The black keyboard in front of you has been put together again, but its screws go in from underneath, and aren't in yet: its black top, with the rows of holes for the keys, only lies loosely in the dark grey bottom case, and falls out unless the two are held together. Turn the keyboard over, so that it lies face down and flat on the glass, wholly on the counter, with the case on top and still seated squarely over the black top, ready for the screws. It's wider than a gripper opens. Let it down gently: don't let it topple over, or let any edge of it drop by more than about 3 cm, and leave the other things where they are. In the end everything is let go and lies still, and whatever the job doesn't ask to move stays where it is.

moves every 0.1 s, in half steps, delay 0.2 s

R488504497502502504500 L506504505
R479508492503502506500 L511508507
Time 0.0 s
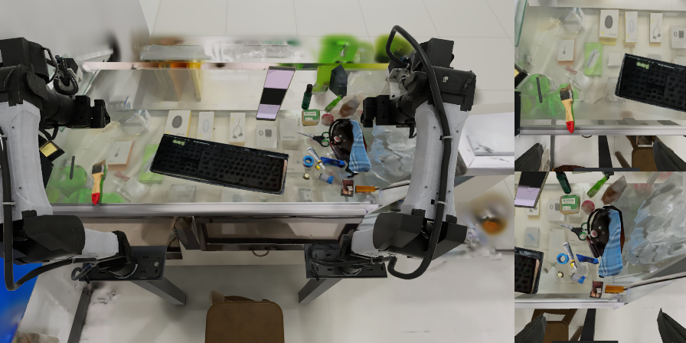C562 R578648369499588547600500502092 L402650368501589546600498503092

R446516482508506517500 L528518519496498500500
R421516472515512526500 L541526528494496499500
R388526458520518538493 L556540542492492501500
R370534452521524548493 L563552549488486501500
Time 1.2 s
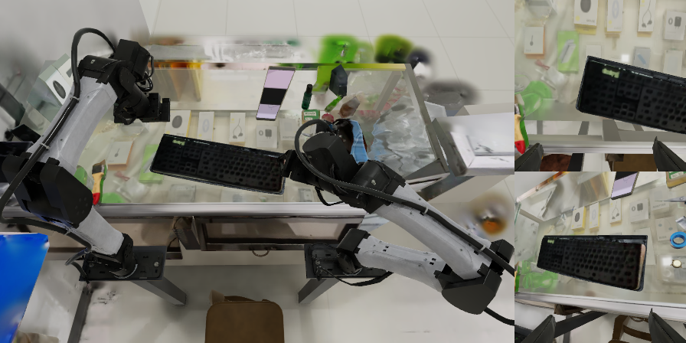C562 R519670347458563565584554503075 L434674387499596529600499505092

R412558481520556558494 L574546562498484502500
R412558481522554559500 L576550564500484500500
R420568480524552559495 L576554562500486500500
R424574480526548561500 L574556560500486500500
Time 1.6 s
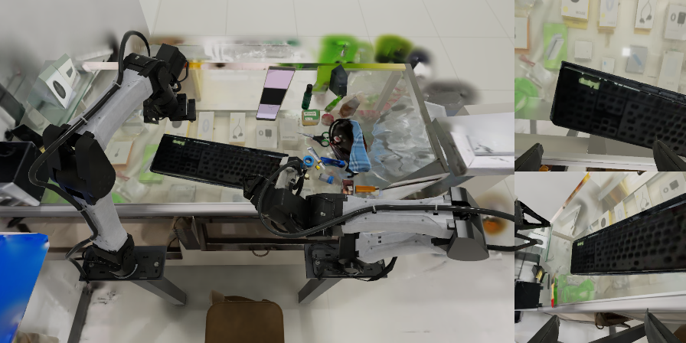C562 R496683340453545576564577494067 L447685396497597523600500510092

R439594484524546557495 L574562558500488500500
R453610487521544552500 L572566558500488500500
R475622493515538546500 L567572551500490502500
R482624498510532541500 L563576547502490502500
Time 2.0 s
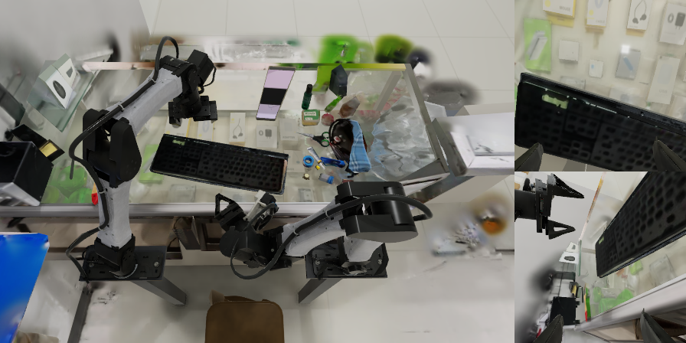C562 R478700334456520587529595493061 L459697404496598519599501514092

R490598503505524531500 L552568540502492500500
R494578503502518522500 L543558533504494500500
R498542502500512518500 L528538525506494501500
R498524502499510514500 L520524520506496501500
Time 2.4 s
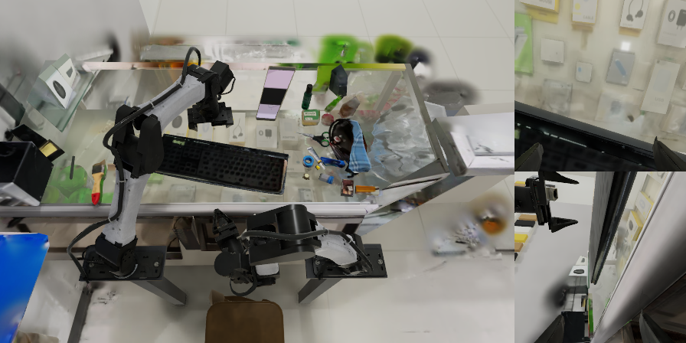C562 R476720334463510592511599494061 L468711408495599515599502516092

R498506502499508512500 L512508515506498501500
R496500500499506510500 L510502515506498501500
R498498500501506508500 L509498513506498501500
R498498500501506506500 L509498513506498501500
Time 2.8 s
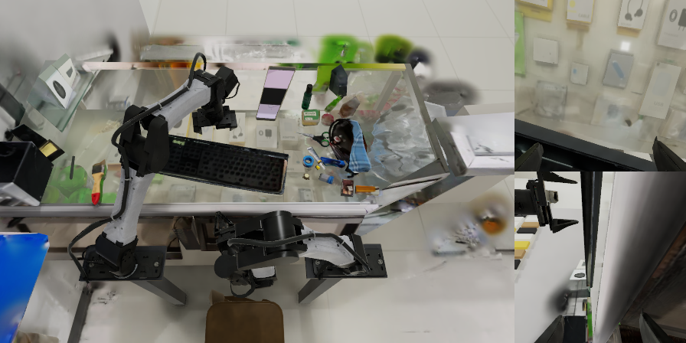C562 R475723335464509593507600493061 L469714409495599515598502517092

R498498500502506504500 L509498513506498501500
R498498500502506504500 L509498513506498501500
L505498511
L501500506
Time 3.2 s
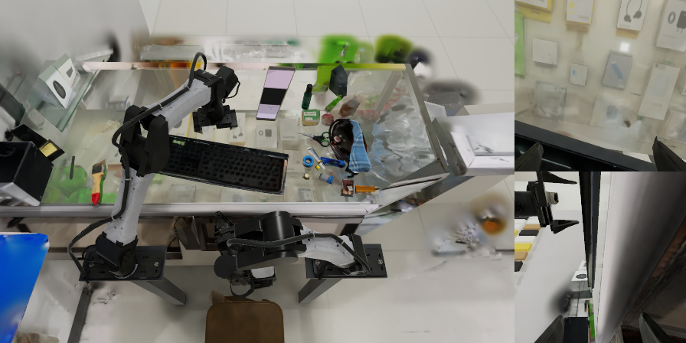C562 R475723335465508593505600493061 L470714410496599517598501518092

L500500504
hold
hold
hold
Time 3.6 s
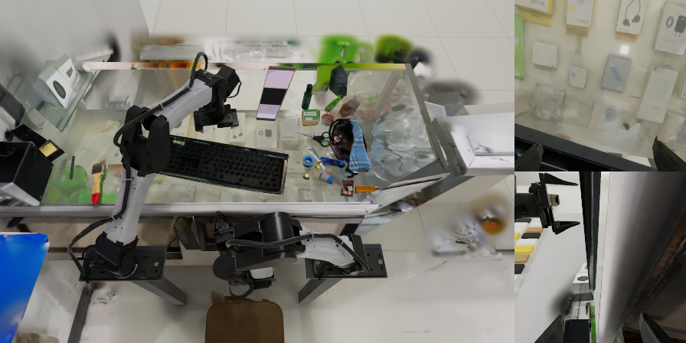C562 R475723335467508594504600493061 L470714411495598518598502518092

hold
L502510500
L500518500
L498534498
R498498500 L495548489
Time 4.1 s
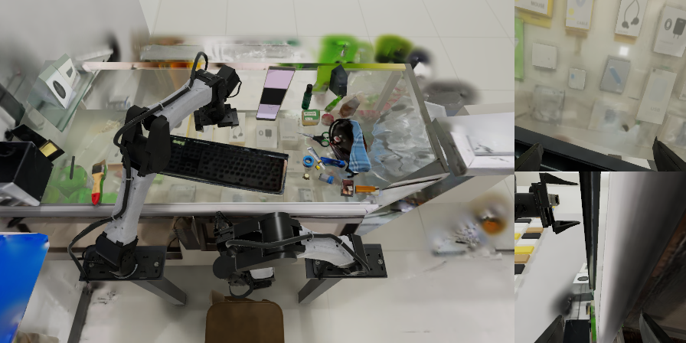C562 R475723335467508594504600493061 L471714412496598520598500518092

L488552477491500505500
L487550470491500505500
L485534466492500503500
L486520460492500503500
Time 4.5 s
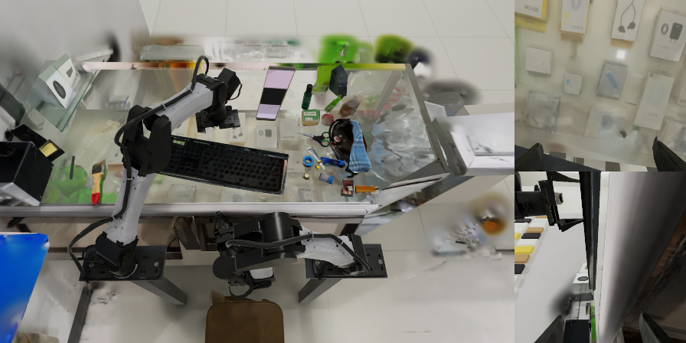C562 R475723335467508594504600493061 L471719413496598521598500518092

R498498502500502500500 L486504460494500501500
L490490461496500500500
R500496502 L487488450492502499500
R502494502 L486488444490500499500
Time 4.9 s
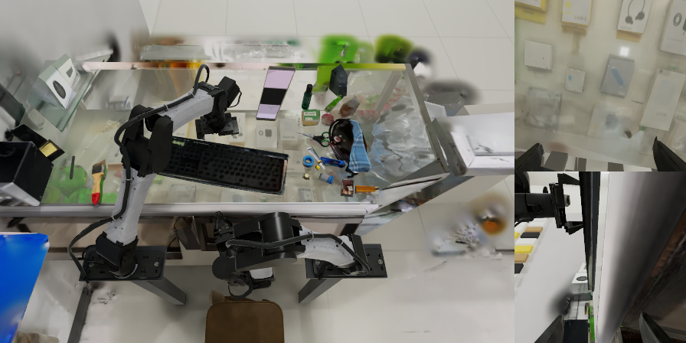C562 R475723335467508594505600493061 L470724409495598519598502519092

R502494502 L486490440490500497500
R502494504502504502500 L488490438490500497500
R500494504 L491490435488500495500
R500496504 L491490435488500495500
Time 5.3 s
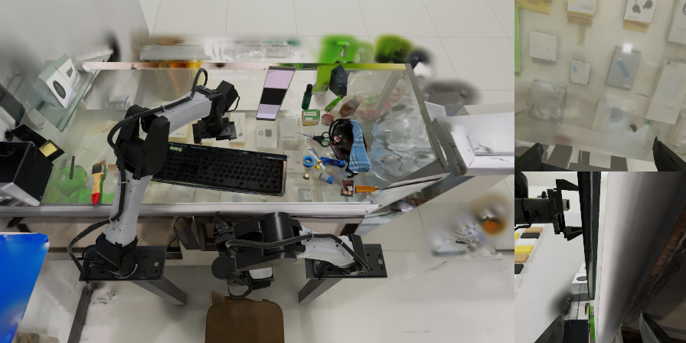C562 R475723335467508594505600493061 L467723403493598517598503518092

R500498504 L491490435489500493500
R502498504 L491492433489500493500
R500500504 L493492433487500493500
R500500504 L493492433487500493500
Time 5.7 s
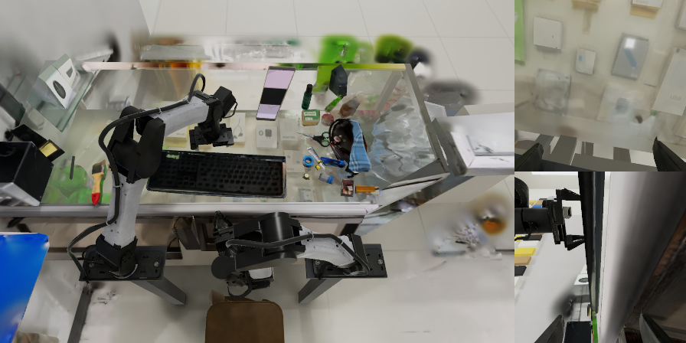C562 R475722335468507594503600494061 L465723397493599514598504518092

R500502504500502498500 L495490433487500491500
R500502504 L493492431487500491500
R501502506 L493492431487500491500
R501500506500502500500 L493490431487500493500
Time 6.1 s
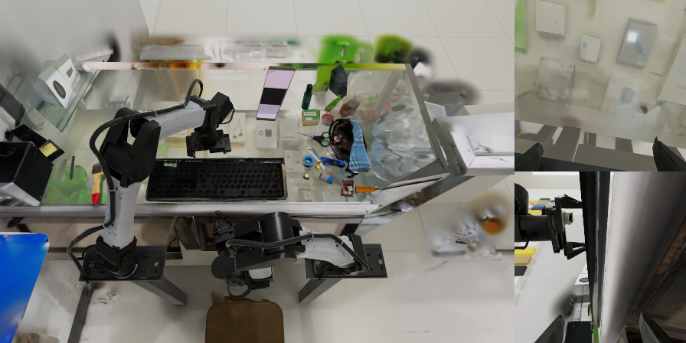C562 R475722335468507595503600494061 L464723390493599510598505518092

R501502506 L495490433487500493500
R501502508502504500500 L495490433489500491500
R501502508 L493492431487500491500
R505506511500504496500 L493490431487498491500
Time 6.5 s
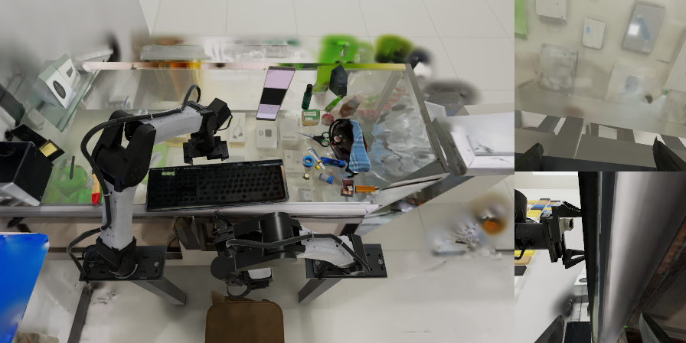C562 R474722335468506595502600494061 L462723382494600506598505518092

R507508509501502494500 L493490433489498491500
R503506506 L493490433489498491500
R502504504 L496490441489500491500
R502504504 L497492449489500493500
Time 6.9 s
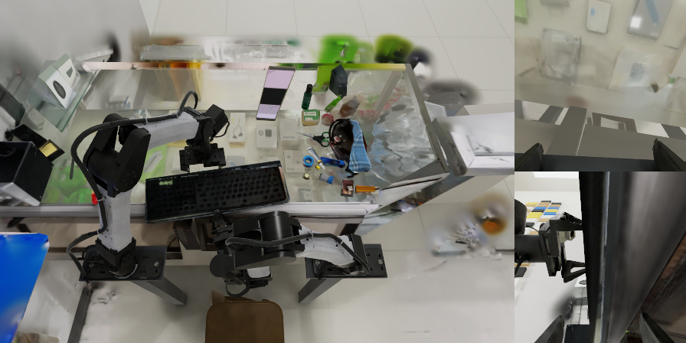C562 R475722336470506595503600495061 L460723375495600503598505518092

R502504502 L500492460491500493500
R502504502 L500492466493500493500
R502506502 L499492468493502493500
R502504500 L499492470493502493500
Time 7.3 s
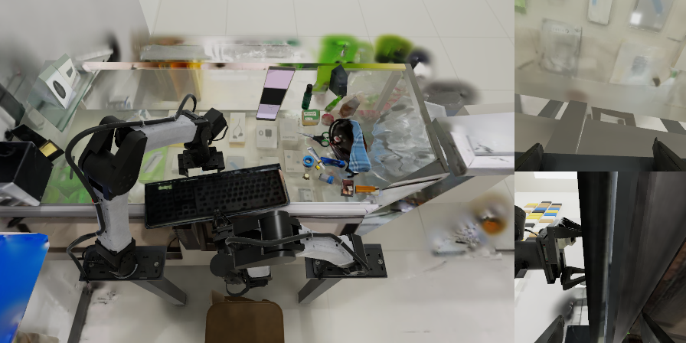C562 R475722336470506595503600495061 L460723373495600501598504519092

L499492470493502493500
L499492470493502493500
L502492478494502495500
L503494488
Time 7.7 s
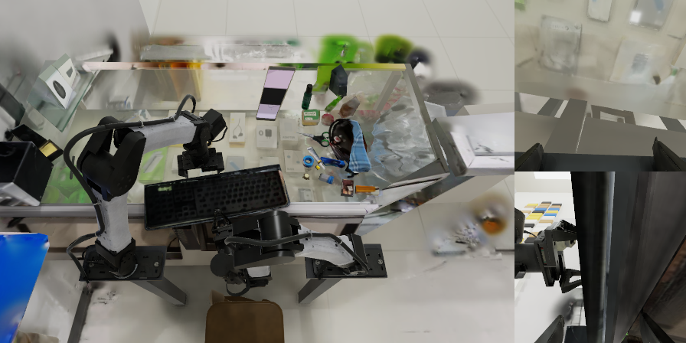C562 R475722336470506595503600495061 L460723371497600500598503519092

L501496492
L499498494
L498500496
hold
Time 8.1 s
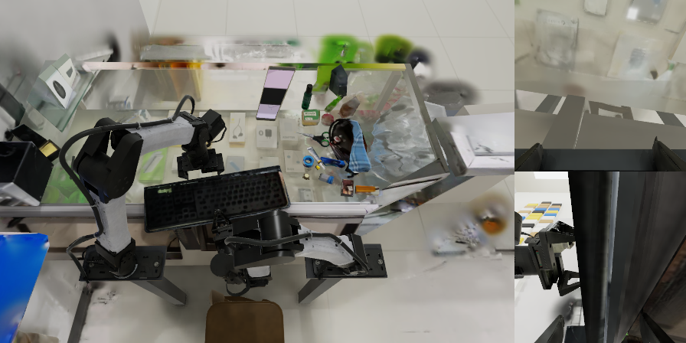C562 R475722336470506595503600495061 L461722370499600499598501518092

hold
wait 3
R496500504500504500479 L495488508
R493500507500506500479 L492474515
R493496507500506504470 L474436536506502499500
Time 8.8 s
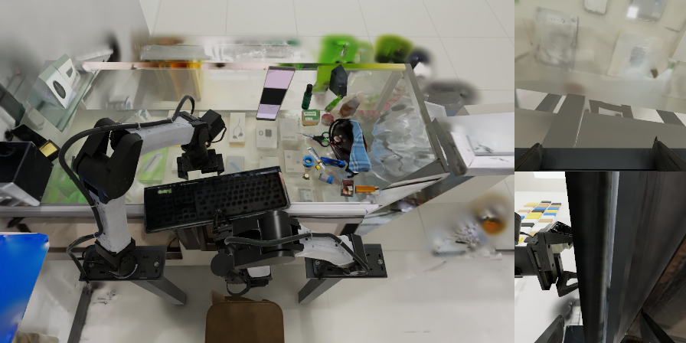C562 R475723336470507595505600495050 L460722369498600498598502518092

R491490509499506508479 L461402562515502495500
R495494508499504506470 L432376577523504494500
R495500508500502500477 L409370583527506495500
R495498508500502498478 L382382572528510499500
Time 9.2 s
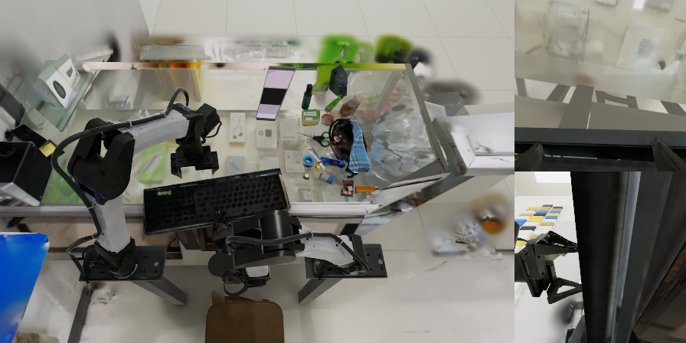C562 R475721337473505596502600495023 L454711370498600495598503518092

R495494508500500498478 L367396564532514501500
R495484510 L352410553532516505500
R495476512498496496490 L345416544531518507500
R492448519495488489490 L339426538531520509500
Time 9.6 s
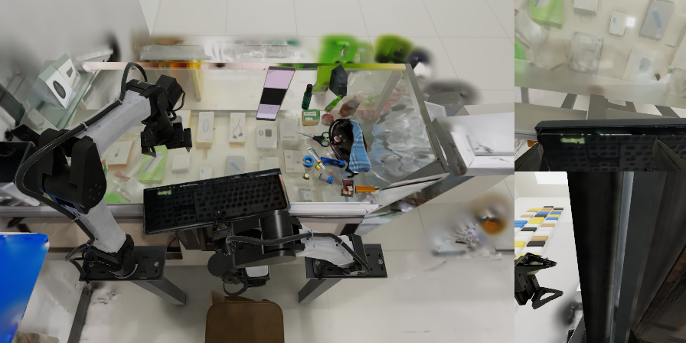C562 R475721337473505596502600495022 L434694378501600507599497517092

R487420527492478485490 L336430531529520511500
R478386534488464477490 L337436525527522511500
R474370538487454472490 L338436525527524509500
R472358535485444468490 L350436527529524507500
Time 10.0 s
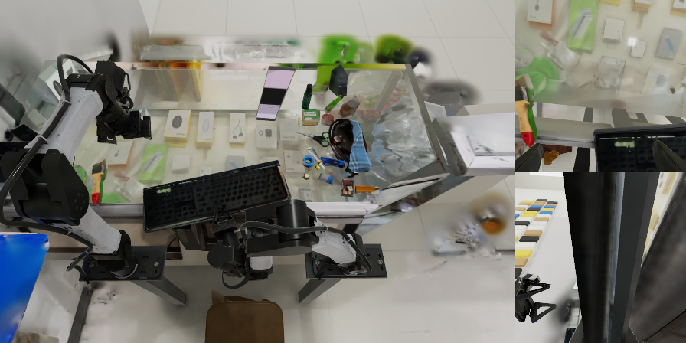C562 R475713341467513593512599490021 L407685380499598519599499514092

R471352531483438468490 L360436528529524507500
R475354524485438466490 L395448525525522507500
R474352519487436467490 L423462524520520504500
R472356513492436465490 L457480524512516503500
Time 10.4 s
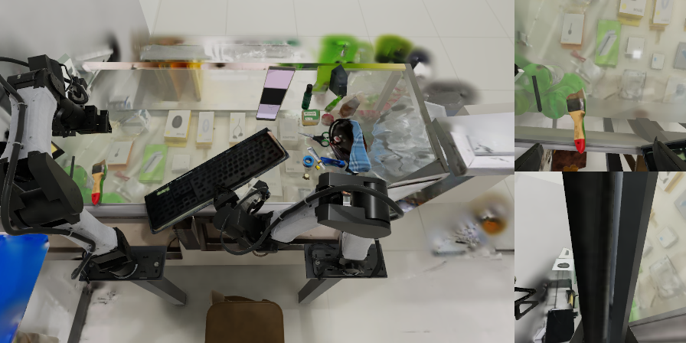C562 R477696349453537580541589482021 L384677381498595531600500508092

R475356509494436463490 L473490523508510501500
R479360510498438462490 L482492520506506501500
R480346516501444470490 L480492518506502501500
R481338524507446475490 L478492518
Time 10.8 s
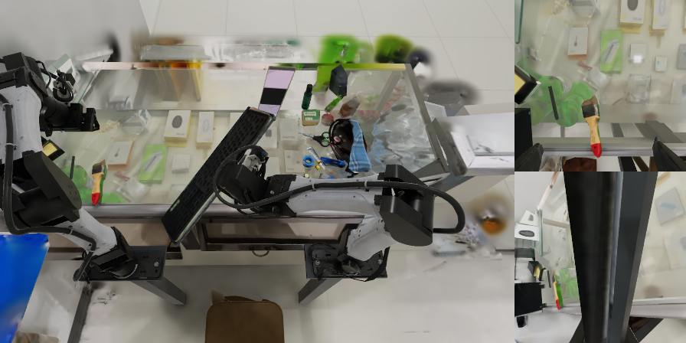C562 R480687351452567556575565486021 L382675382500594534600500501092

R481348526509448475490 L478492518
R487374525509446471490 L482494514
R493392525509446467490 L489496509
R495406526515444467490 L493498505
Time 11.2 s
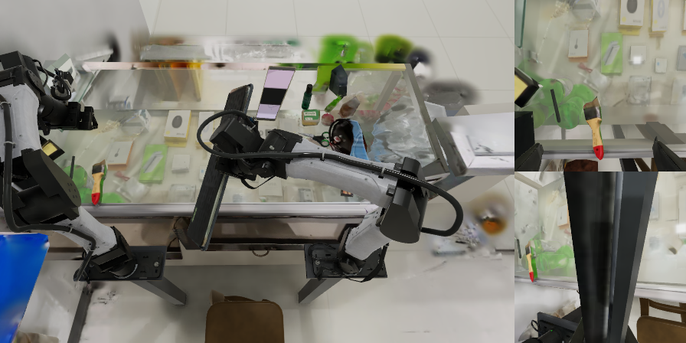C562 R482672352460583538591542503021 L380675383500594535600500500092

R497416528519442470490 L498498504
R499428528525442468490
R503438528530444467490
R503448532538446464490
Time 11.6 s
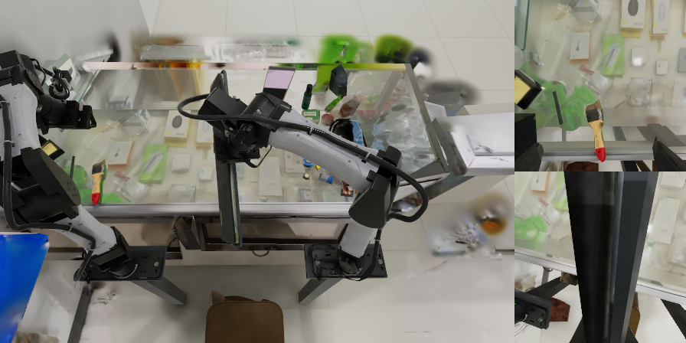C562 R485666354475593526594517529021 L379674384500593536600500501092

R504454537544448462490
R498460540550448461490
R494464538553450459490
R488470539557452458490
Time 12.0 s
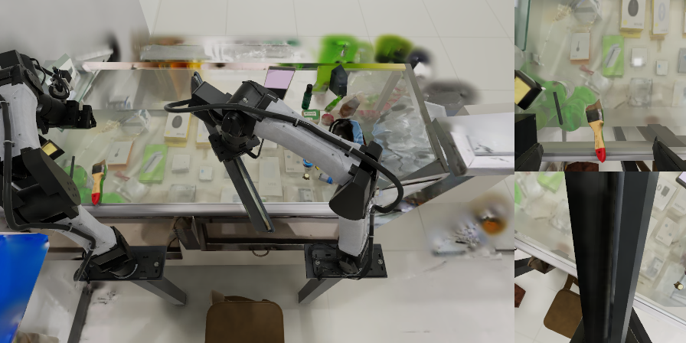C562 R486666356488594531583492555021 L379674384500593536600500501092

R487474543561456456490
R483488546565460455490
R485504547566464449490
R485530543566468445490
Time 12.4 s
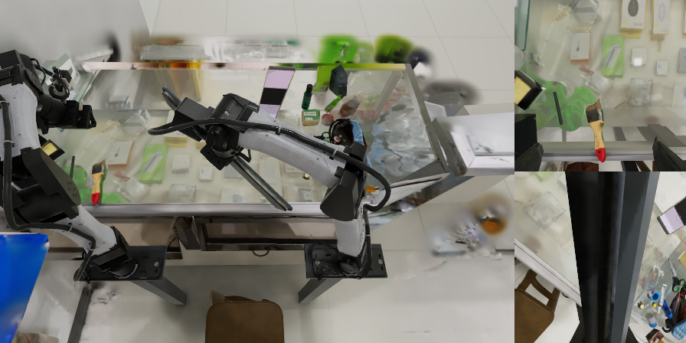C562 R482669359496588548562464570021 L379674384500593536600500501092

R483540543570472445490
R482554540572474447490
R480560538574474447490
R480566534574478449490
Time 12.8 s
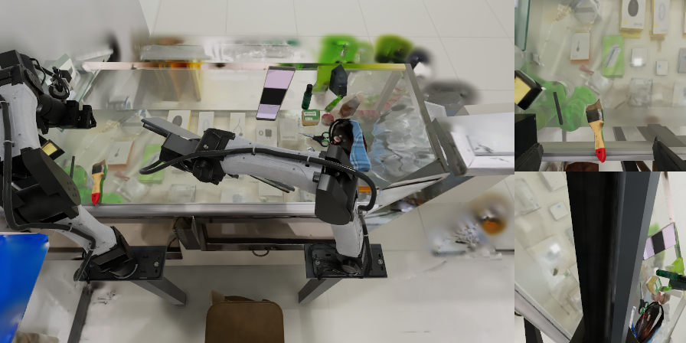C562 R476685362504573568535435568021 L379674384500593536600500501092

R481568528571480453490
R484558520560486462490
R488550515550490467490
R493524509537496478490
